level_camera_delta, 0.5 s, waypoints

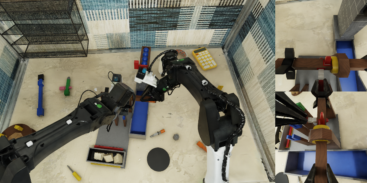R 18 713 369, -74 65 -17, 11 37 92, 18. L -83 694 343, 7 79 61, 99 1 -12, 9. Camera 827, -1 87 49, 100 1 0

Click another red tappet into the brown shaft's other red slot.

R500500500500500500482 L502507516501500500491
